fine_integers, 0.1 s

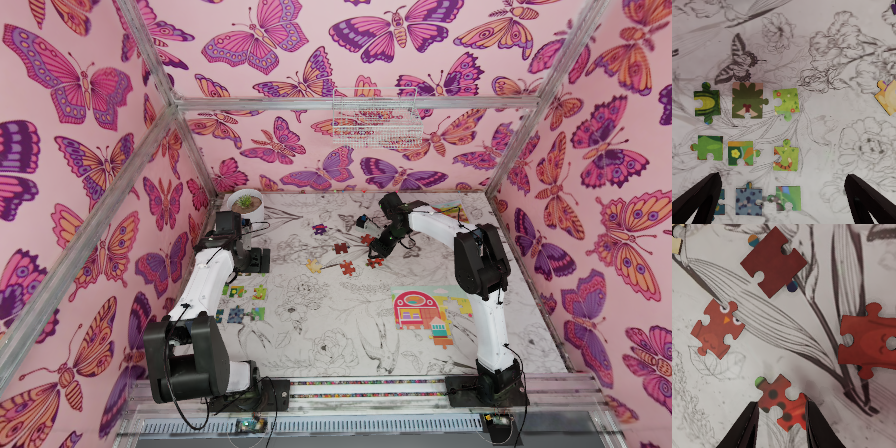R 417 -52 45, 5 40 -92, 84 -51 -18, 36. L 319 332 141, 42 0 -91, 0 -100 0, 92. Camera -137 90 879, 63 -1 -77, -2 -100 0
41699,-5189,4546,-24532,-13188,-3316,3602,31941,33192,14079,30682,-11,6692,9195

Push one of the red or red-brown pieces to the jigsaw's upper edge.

40905,-4987,4115,-24349,-13230,-2814,3554,31939,33196,14075,30674,12,6691,9240
